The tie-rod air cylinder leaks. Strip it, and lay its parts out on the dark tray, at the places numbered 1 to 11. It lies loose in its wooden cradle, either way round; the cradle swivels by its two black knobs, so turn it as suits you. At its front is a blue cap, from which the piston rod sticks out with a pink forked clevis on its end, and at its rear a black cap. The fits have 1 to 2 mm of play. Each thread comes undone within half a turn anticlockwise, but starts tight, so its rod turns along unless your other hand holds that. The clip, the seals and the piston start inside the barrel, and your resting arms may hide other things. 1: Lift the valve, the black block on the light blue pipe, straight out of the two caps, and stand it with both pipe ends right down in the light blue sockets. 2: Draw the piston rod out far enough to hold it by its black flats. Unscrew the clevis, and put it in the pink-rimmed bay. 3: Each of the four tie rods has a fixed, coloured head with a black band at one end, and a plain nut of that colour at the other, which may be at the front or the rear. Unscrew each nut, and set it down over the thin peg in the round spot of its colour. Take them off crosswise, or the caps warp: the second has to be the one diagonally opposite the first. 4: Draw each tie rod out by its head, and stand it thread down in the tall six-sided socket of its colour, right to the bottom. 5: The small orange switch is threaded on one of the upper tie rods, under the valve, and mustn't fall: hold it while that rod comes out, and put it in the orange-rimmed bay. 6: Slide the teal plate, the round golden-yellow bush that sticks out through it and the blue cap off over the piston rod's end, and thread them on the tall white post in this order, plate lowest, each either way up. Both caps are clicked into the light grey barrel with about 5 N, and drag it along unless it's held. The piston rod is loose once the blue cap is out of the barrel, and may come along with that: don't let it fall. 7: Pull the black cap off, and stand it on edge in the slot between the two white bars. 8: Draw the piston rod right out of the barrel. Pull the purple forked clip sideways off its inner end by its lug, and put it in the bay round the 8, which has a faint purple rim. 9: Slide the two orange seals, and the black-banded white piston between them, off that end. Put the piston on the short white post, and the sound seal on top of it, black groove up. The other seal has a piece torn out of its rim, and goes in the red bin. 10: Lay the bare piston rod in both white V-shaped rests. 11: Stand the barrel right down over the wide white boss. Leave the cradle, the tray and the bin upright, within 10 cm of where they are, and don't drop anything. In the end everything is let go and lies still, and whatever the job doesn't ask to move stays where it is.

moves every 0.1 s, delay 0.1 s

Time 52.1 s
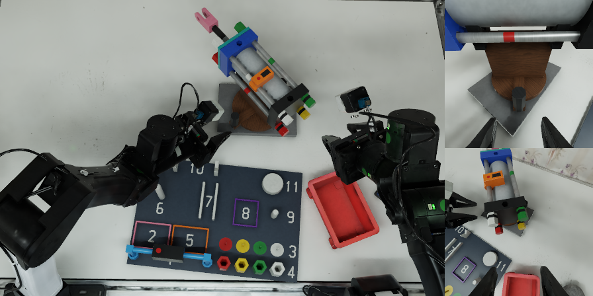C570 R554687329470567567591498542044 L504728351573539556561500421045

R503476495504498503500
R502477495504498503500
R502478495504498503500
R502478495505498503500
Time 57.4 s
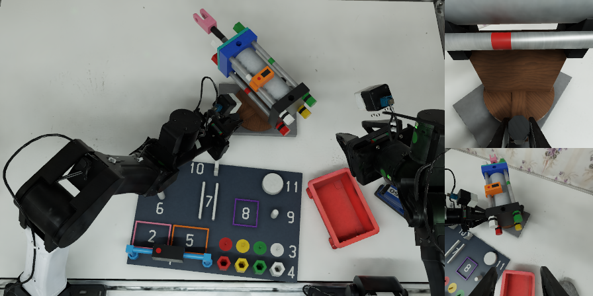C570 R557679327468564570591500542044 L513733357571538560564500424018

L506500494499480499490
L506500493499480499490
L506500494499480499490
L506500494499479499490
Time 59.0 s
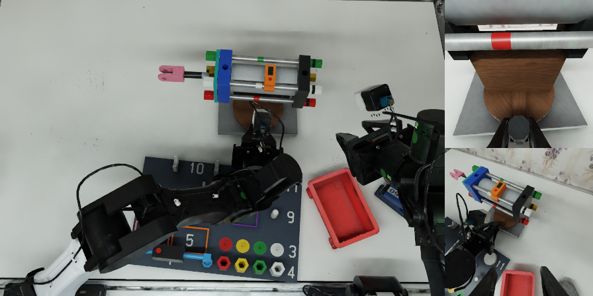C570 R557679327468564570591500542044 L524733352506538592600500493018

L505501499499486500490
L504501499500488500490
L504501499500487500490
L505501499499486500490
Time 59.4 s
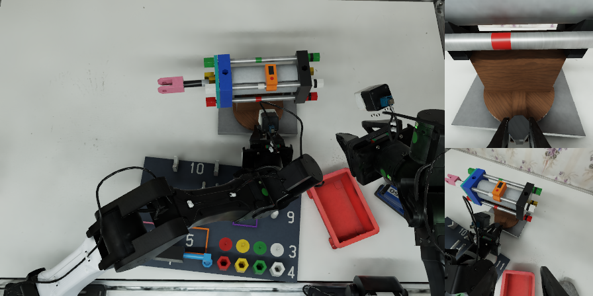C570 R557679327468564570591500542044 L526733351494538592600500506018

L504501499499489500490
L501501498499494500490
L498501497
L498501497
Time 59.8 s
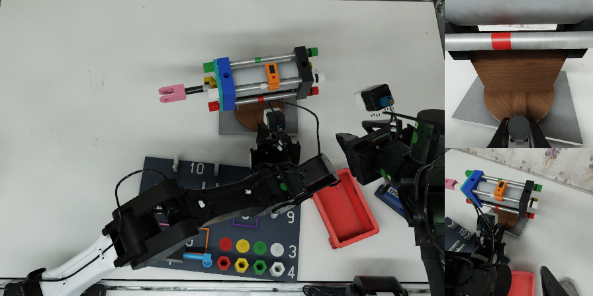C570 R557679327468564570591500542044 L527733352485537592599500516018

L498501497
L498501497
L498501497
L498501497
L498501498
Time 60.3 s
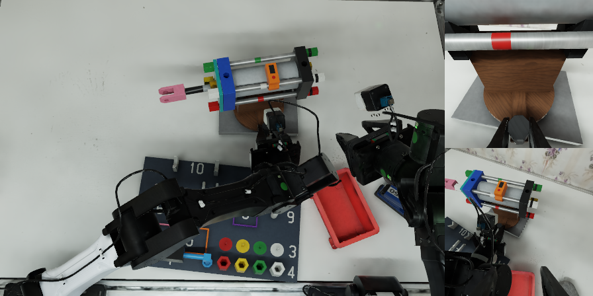C570 R557679327468564570591500542044 L527733352485538591599500516018

L498501498
L498501497500499500523
L498501497500499500523
L498501497500499501520
L498500499
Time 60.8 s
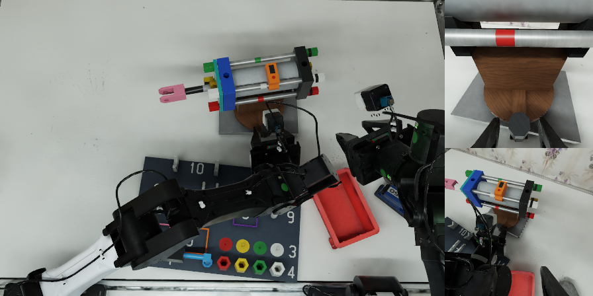C570 R557679327468564570591500542044 L527733351485538591599497517039

L497499502500500503500
L497499503
L498499502
L501496491
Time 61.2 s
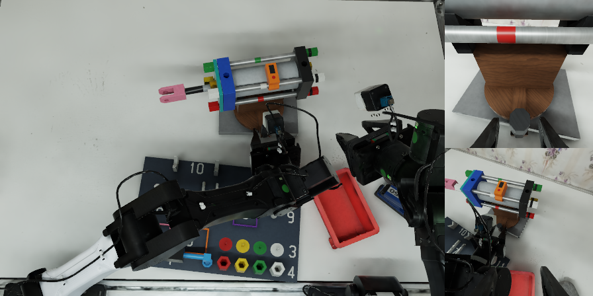C570 R557679327468564570591500542044 L527733350485538591599498517040

L503492481
L504488474
L506483469
L502480476500504500500
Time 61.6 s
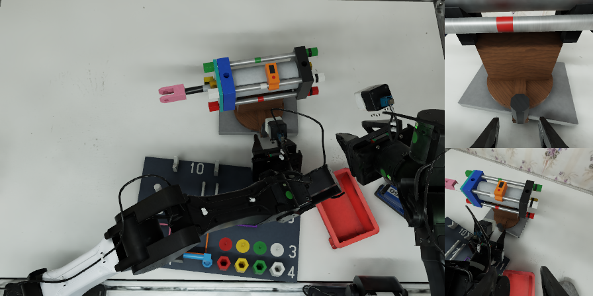C570 R557679327468564570591500542044 L528733345485539591599501516040

L496480484499509501500
L486474490498515503500
L484463496497519501500
L484454499498522501500
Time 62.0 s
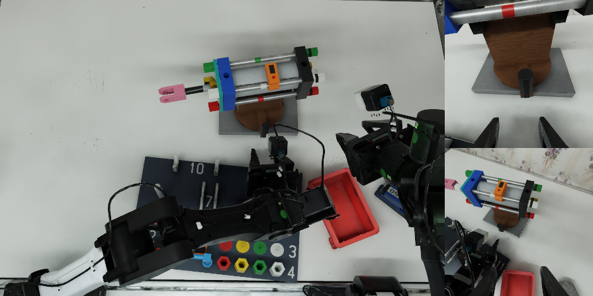C570 R557679327468564570591500542044 L525733337491541591599509506040

L484451500499524502500
R498501500500503504500 L480456500501525506500
R497501501500506508500 L477461499502526509500
R497501501500506508500 L488471501502520506500
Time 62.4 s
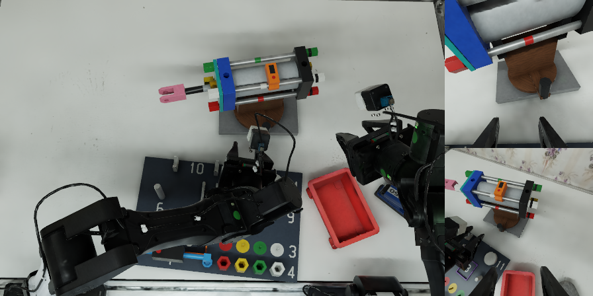C570 R557679327468563570591501541044 L515722337506544590597517485040

R492504504500508513500 L486473502504519507500
R485505507500510517500 L482474503506520508500
R476509510501512522500 L470478502508522512505
R472507514502514524500 L469473505510523512505
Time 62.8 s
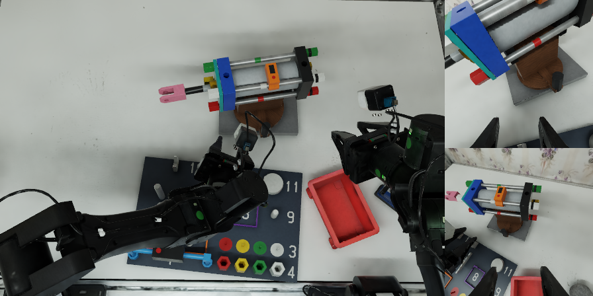C570 R554681328466560573593511534044 L506718337516544588590530469041

R468505519503516526500 L473473507513523511506
R467502522504518527500 L476475507515524511500
R465501524504519527500 L477478507517523510500
R464501524504520527500 L479479508518523510500
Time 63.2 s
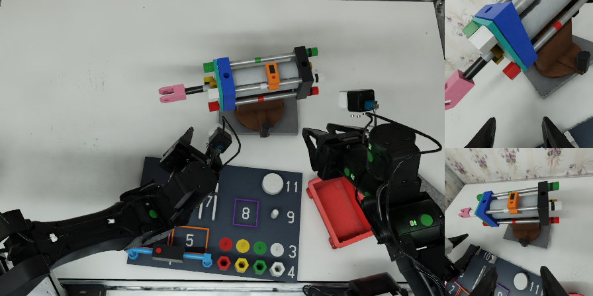C570 R543687331461552576591532526044 L492716340524541588577546457047

R476497521504517522500 L490477505516519505500
R477497520505517522500 L493475505517520504505
R475497519506517523500 L491474506518520503505
R476499515505514519500 L491477505516518502500
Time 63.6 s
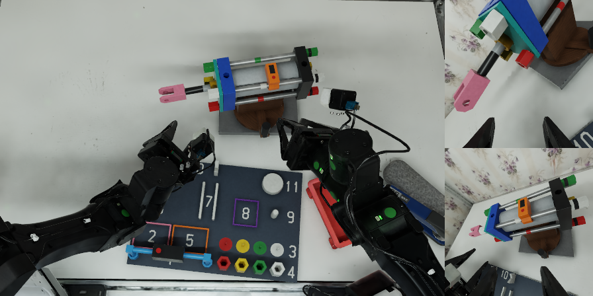C570 R532689336461544581586549515044 L484716342533536587564560451051

R473502513504514520493 L489477505518518502500
R472499515505516522493 L492475504520521503500
R476498512505514520500 L495476502518519501500
R474502511505514521500 L493475503520519502500
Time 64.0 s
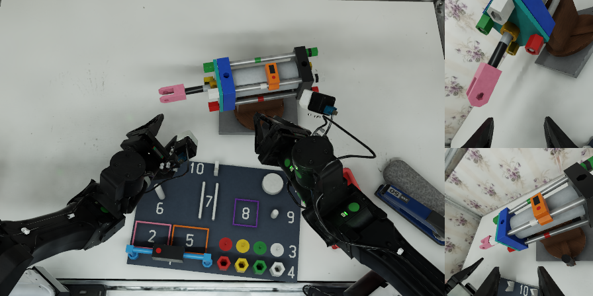C570 R521693339463537585578562508038 L476716346540531586553569451052

R474501511506516523500 L494476502521522503500
R477500508505513520500 L496481500518519502500
R476503506505514521500 L494483500519520504500
R476501506506516524500 L496481499521523504500
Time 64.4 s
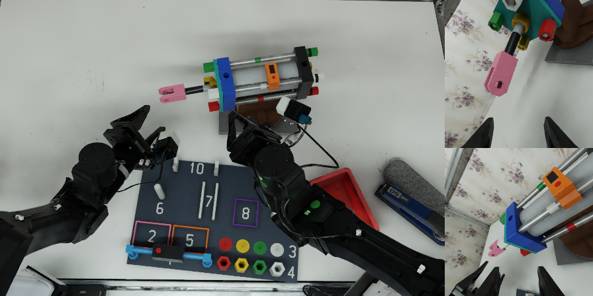C570 R511697342466529589568573502038 L470715350549523584543577453052

R481500505505513520500 L500482497519520503500
R478502503505514522500 L497482497520521504500
R478495505506516526500 L500480496522524504500
R472499505507517528500 L497481498523527505500
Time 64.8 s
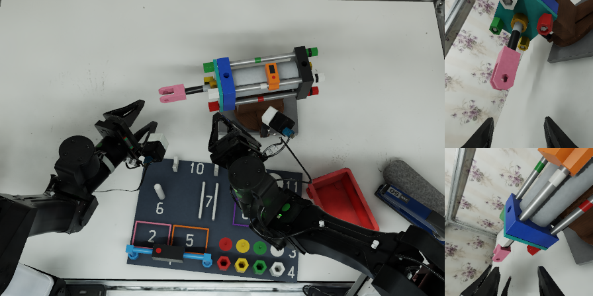C570 R503702343472522593556583497038 L466715352560516578533584457052

R470502503506517529500 L497479500525527506500
R477499504507518530500 L504474499527530506500
R481497505507519531500 L507475496527531506500
R487497505506519531500 L509479494525531506500
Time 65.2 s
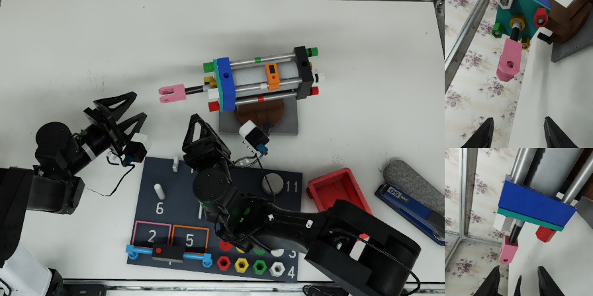C570 R492707344480512597536593496038 L462714357573508568521592466052

R492499506505518530500 L511483493524530506500
R498498506505516526500 L515485492523530506500
R501499506504515522500 L516488492522529506500
R504499503502510515500 L517490490519527506500
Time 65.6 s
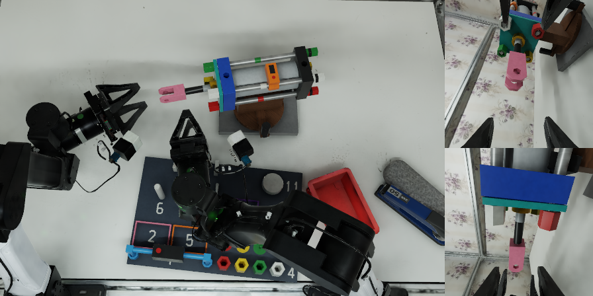C570 R488707347493503600510599498038 L464710360587500549511598481052

R503499500501507509500 L516493488515523505500
R503501498500504504500 L515496487511519504500
R501502498500502502500 L514500488508516503500
R499503497 L509502490505512502500
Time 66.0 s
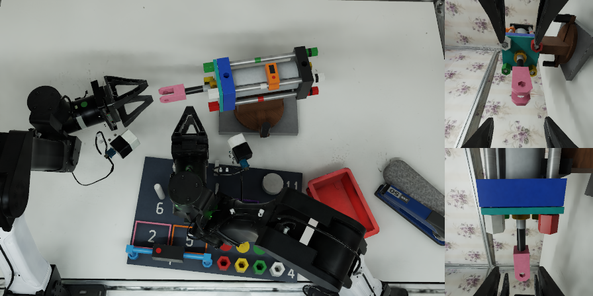C570 R489706348500500600500600500038 L468708360595497532504600495052

R499503497 L510501491504511502500
R499504498 L510500491504511502500
R499504499 L511500493504511502500
R500503500 L510501493503510502500
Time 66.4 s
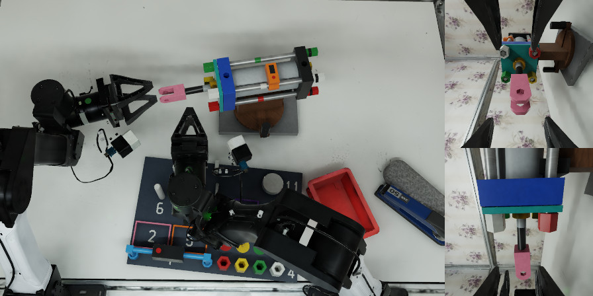C570 R489706347500500600499600500038 L471708360597498524503600500052

R500502500 L507503492502508501500
L504503491501506501500
L502502492500505501500
L502501492500504501500
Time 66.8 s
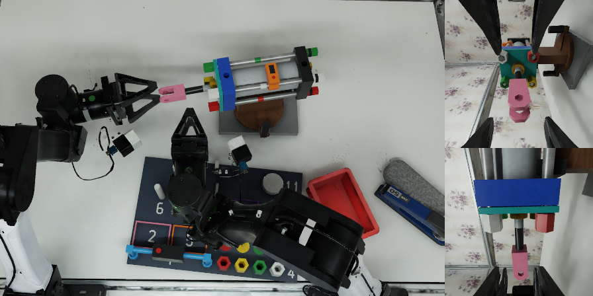C570 R489707347501500600500600500038 L472708360598498520501600502052

L502500493500504500500
L502498493501504500500
L502497494501504500500
L501498495
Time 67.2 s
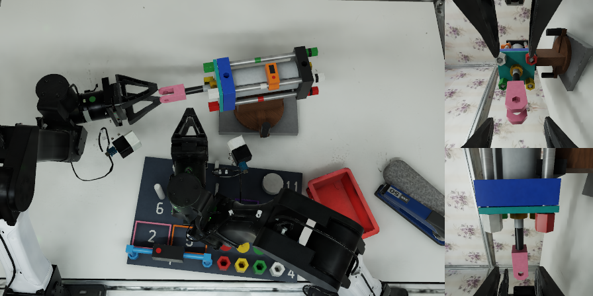C570 R489707347501500600500600500038 L472709359598499518501600501052

L501498497
L500498499
L500498500
L500498500
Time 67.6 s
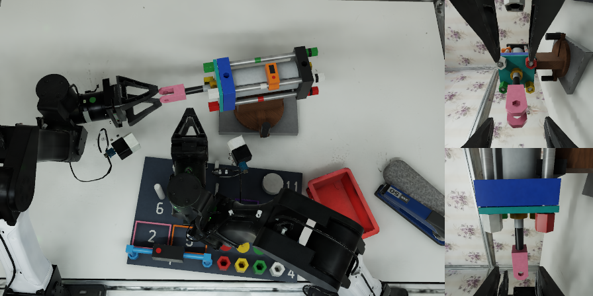C570 R489707347501500600500600500038 L473709358599499516501600501052

L500498500
L500498501
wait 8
L502500502
L505502503500499499500
L508502503
L509504503
L509506504
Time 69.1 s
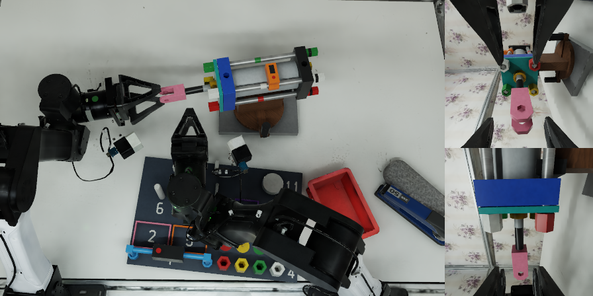C570 R489707347501500600500600500038 L475707358599498515502600503052

L508508505497498499500
L508509506496498499500
L508510506496498499500
L508511506496498499500
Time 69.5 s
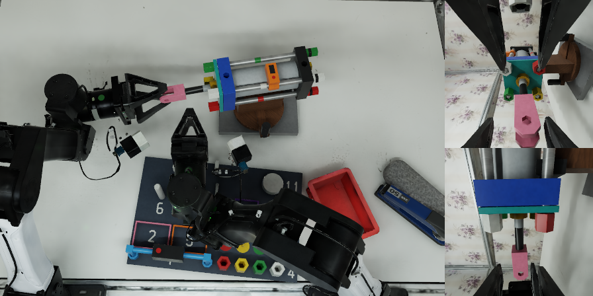C570 R489707347501500600500600500038 L478706358599497515503600504052

L508510506497498500500
L505511505497498500500
L505510505497498500500
L506510505496499500500
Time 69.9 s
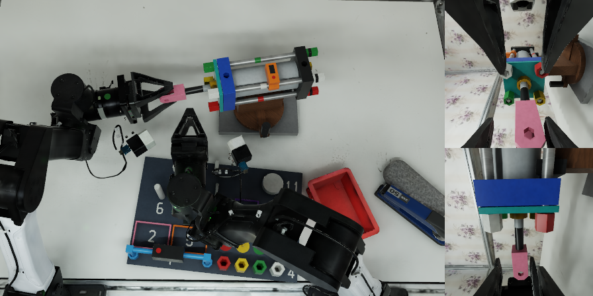C570 R489707347501500600500600500038 L481706358599496515503600504052

L505511505496499500500
L505510505496499500500
L505511505495498500500
L504511504495498500500
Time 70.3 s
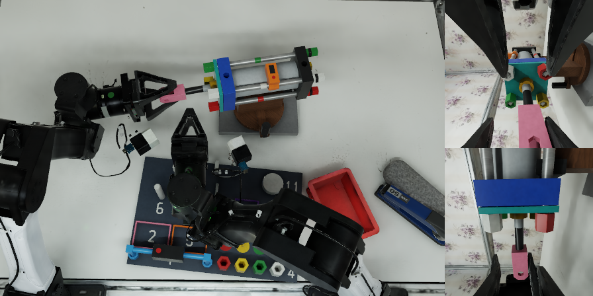C570 R489707347501500600500600500038 L482705359599496515504600504052

L503512504495499500500
L501512504496499500500
L499513504496498501500
L499513503496499501500
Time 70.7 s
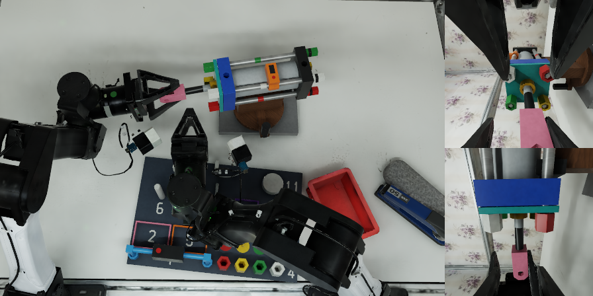C570 R489707347501500600500600500038 L484704359599495515504600504052

L499513503496499501500
L499512503497499501500
L499509502498499500460
L499504501499499500460
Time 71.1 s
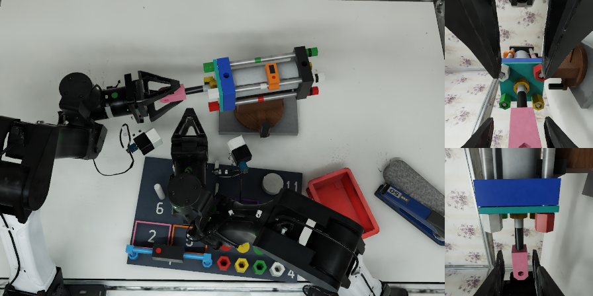C570 R489707347501500600500600500038 L484707359599496516504600500043

L499500501500499500467
L500499500501500500478
L500499499501500500478
L500499499501500500478
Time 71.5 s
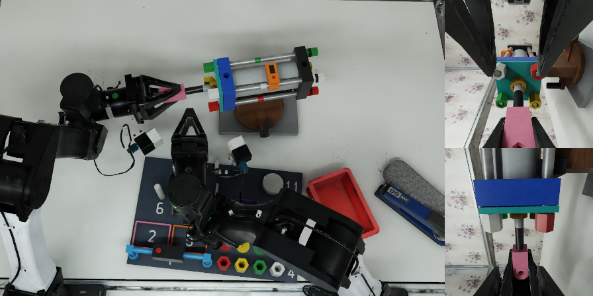C570 R489707347501500600500600500038 L484708360599497516503600500024

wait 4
L497499499
L494499499
L492499498
L491500497
L491500497513500503490
L494499498526500505490
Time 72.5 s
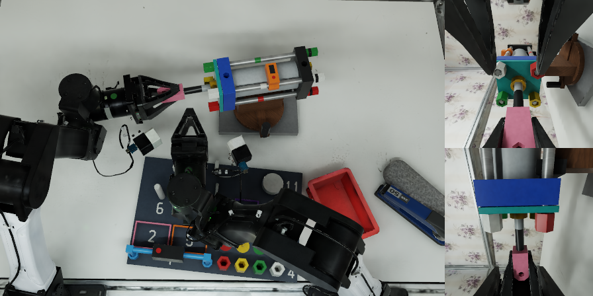C570 R489707347501500600500600500038 L483708360599496517503600501024

L496499498537499508490
L496498498543499509490
L497499498532499507490
L497499498520500504490
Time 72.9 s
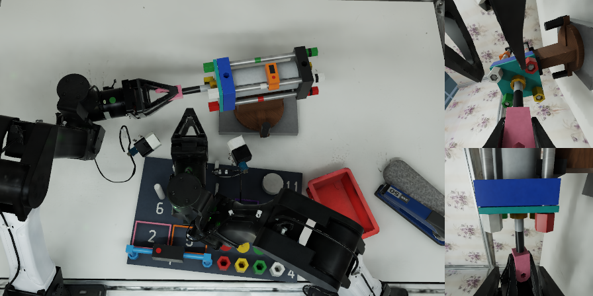C570 R489707347501500600500600500038 L482708360599496516498594533024

L497499498510500502490
L497499498505500501490
L497499498
L497499498
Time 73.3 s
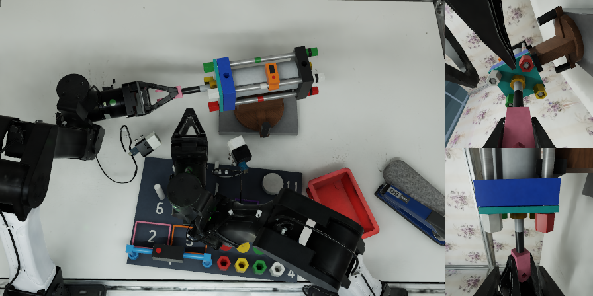C570 R489707347501500600500600500038 L482708360599496516496590544024

L498498499
L498498499
L498498499
L499498499
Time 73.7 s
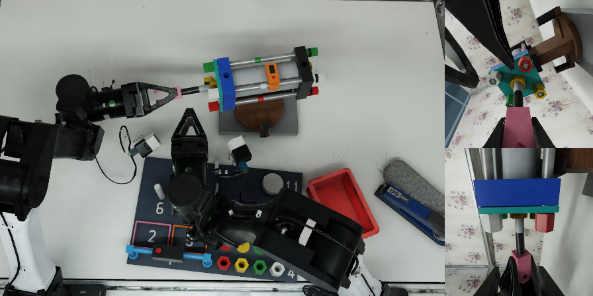C570 R489707347501500600500600500038 L481708359599496516496589545024

L499498500
L499498500
L500498500
L501498500
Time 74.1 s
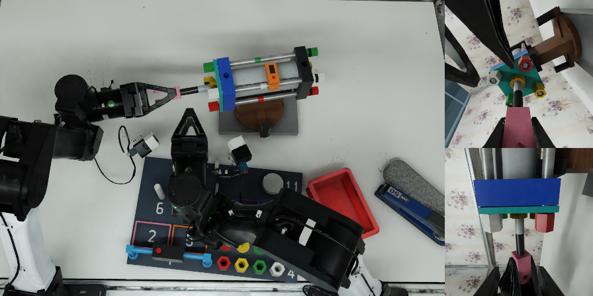C570 R489707347501500600500600500038 L481708359599496516496589545024

L501498500
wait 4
R500501503
R501503506
R501503508
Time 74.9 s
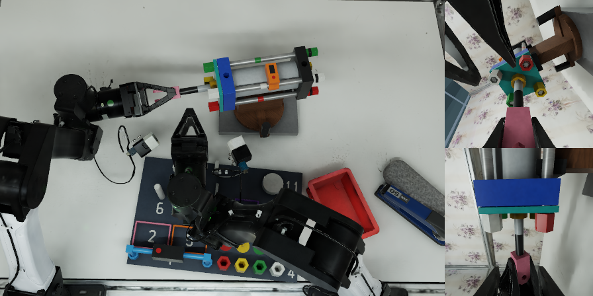C570 R489707347501501600500600499038 L481708359599496516496589545024

R500502509
R500499511501500500500
R500497512
R500496512
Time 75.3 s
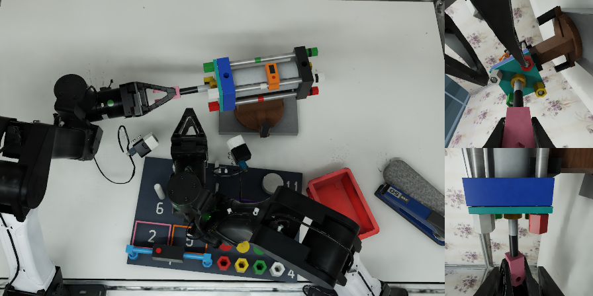C570 R488709349500501600502600499038 L481708359599496516496589545024

R500496512
R500495512
R500496512
R500497512
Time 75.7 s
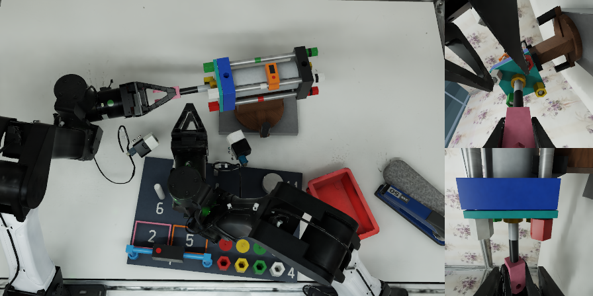C570 R488709351500501600502600499038 L481708359599496516496589545024

R500497512501500500500
R500498512
R500497512
R500497512
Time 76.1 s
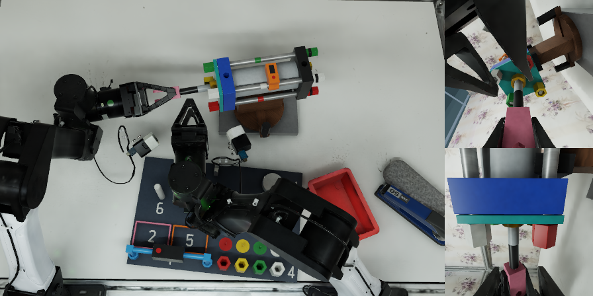C570 R489709354500500600502600500038 L481708359599496516496589545024

R500496512
R500497512500500500500
R500498512
R500499512
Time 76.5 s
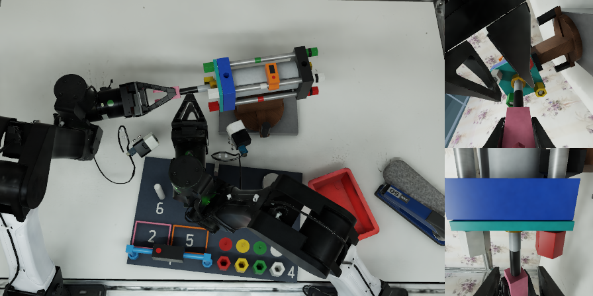C570 R489708356500500600502600500038 L481708359599496516496589545024

R500500512
R501501512
R501500512500500498500
R500499512
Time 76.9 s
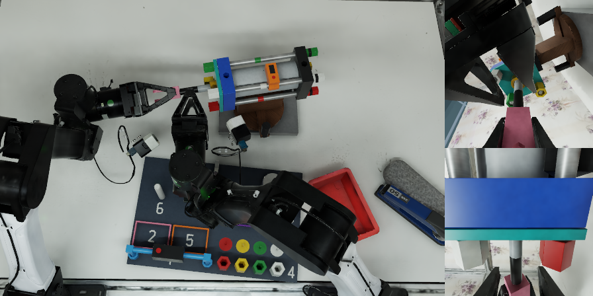C570 R489708359500500600502600500038 L481708359599496516496589545024

R500498512
R500497512
R501496512
R501498509
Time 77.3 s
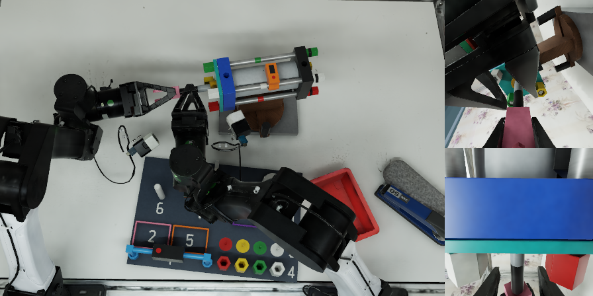C570 R489707361500499600502600501038 L481708359599496516496589545024

R501499507
R500500505
R500500505
R500499505
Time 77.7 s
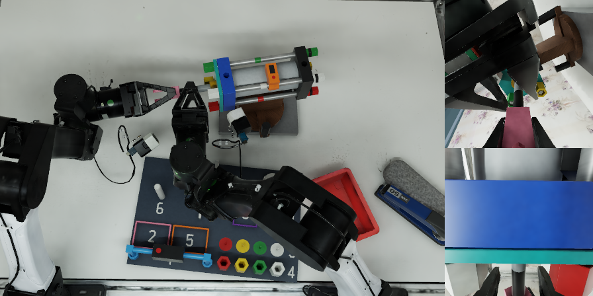C570 R489707362500500600503600500038 L481708360599496516496589545024

R500499505
R501500504500500499462
R501501502500500499462
R501501501500500499484
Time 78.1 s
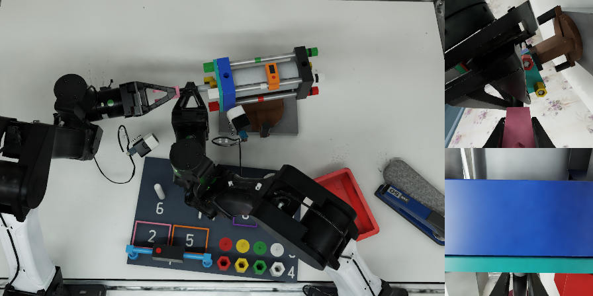C570 R489707363500500600503600500015 L481708360599496516496589545024

R501499500500500500487
R500499500500500500487
R500499500500500500487
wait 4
R501499500 L500500499479501496490
L500500499459502492490
R502499501 L500500499441502488490
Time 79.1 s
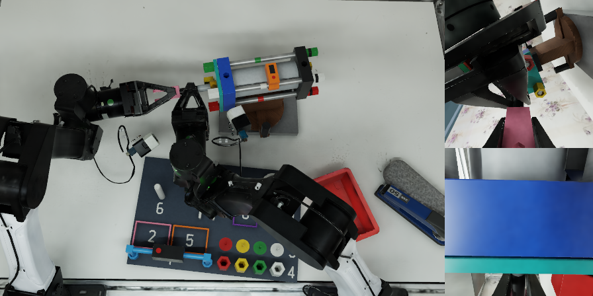C570 R489707363500500600504600500013 L481708360599497516497593537024

R502499501 L500500499432503486490
R502499501 L500500499428503485490
R502499501 L500500499426503485490
R502499500 L500500499425503485490
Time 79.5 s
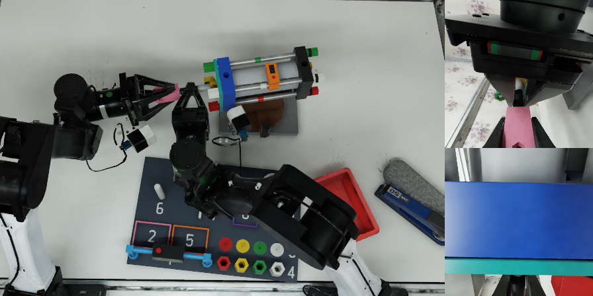C570 R489707363500500600503600500013 L481708360599497517507597476024

R502500500 L500500499424503485490
R503500500 L500500499424503485490
R503499500 L500500499424503485490
R503499500 L500500499423503485490
